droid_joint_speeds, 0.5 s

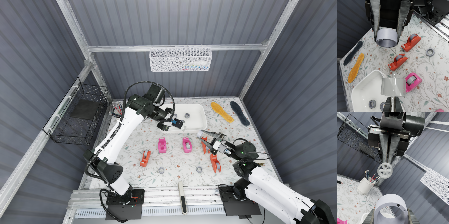R joints 28 42 16 43 -34 -29, 200 -93 315, 44 87 24, 64 -49 59, 35. L joints -33 94 112 -77 43 91, 237 15 344, -8 -77 -64, -72 49 -49, 4. Camera -121 66 886, 63 0 -77, -2 -100 -1

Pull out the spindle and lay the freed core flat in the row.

[0.45, -0.35, 0.22, -1.22, 0.68, 0.02, 0.68, 0.01, -0.01, 0.02, -0.03, 0.00, 0.01, 1.00]
